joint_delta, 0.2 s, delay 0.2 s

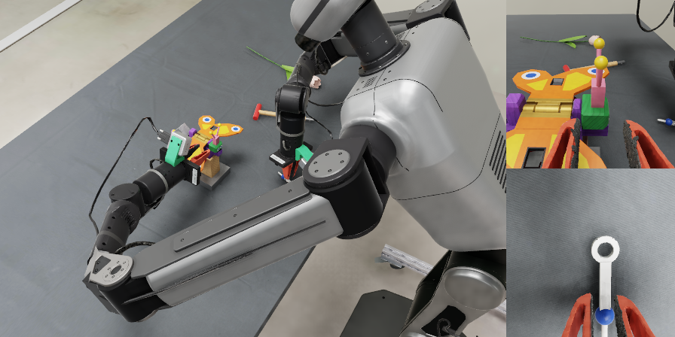R joints 6 152 -46 -32 -92 -59, 236 -87 28, -7 11 -99, 28 95 9, 14. L joints -12 138 -82 -70 35 104, 396 64 160, -7 -98 -19, -100 8 -1, 25. Camera -115 694 983, 34 -58 -74, -86 -50 0

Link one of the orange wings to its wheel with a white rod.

R495501495495501492499 L500500500500500500501
